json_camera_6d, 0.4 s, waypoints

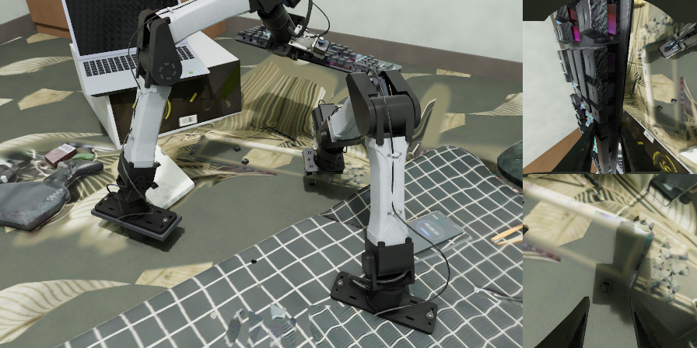R 157 -11 1239, -6 32 94, 99 -5 9, 55. L 90 -312 1138, 38 26 89, -45 89 -7, 34. Camera 822, 0 -78 -62
{"right": {"position": [0.157, -0.011, 1.239], "rotation": [-0.079, -0.945, 0.318, 0.995, -0.054, 0.086], "gripper": 0.055}, "left": {"position": [0.090, -0.312, 1.138], "rotation": [0.809, 0.371, -0.456, -0.446, 0.893, -0.065], "gripper": 0.034}}

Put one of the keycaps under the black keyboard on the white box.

{"right": {"position": [0.153, -0.015, 1.244], "rotation": [-0.077, -0.950, 0.302, 0.995, -0.056, 0.080], "gripper": 0.056}, "left": {"position": [0.088, -0.314, 1.135], "rotation": [0.814, 0.364, -0.453, -0.434, 0.899, -0.059], "gripper": 0.000}}
